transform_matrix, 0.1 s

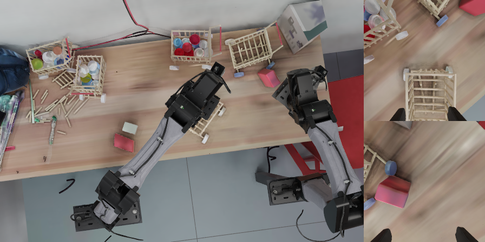R 294 -290 132, 33 -8 -94, -68 -71 -18, 69. L 315 -30 179, 23 -28 -93, -66 -75 6, 46. Camera 162 63 1474, 7 -2 -100, -13 -99 1
right matrix: 0.653 -0.682 0.329 0.294 -0.701 -0.709 -0.076 -0.290 0.285 -0.181 -0.941 0.132; gripper: 0.069
left matrix: 0.719 -0.655 0.232 0.315 -0.596 -0.753 -0.279 -0.030 0.357 0.062 -0.932 0.179; gripper: 0.046

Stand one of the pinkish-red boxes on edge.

right matrix: 0.455 -0.827 0.331 0.319 -0.855 -0.510 -0.097 -0.277 0.249 -0.239 -0.939 0.124
left gripper: 0.045
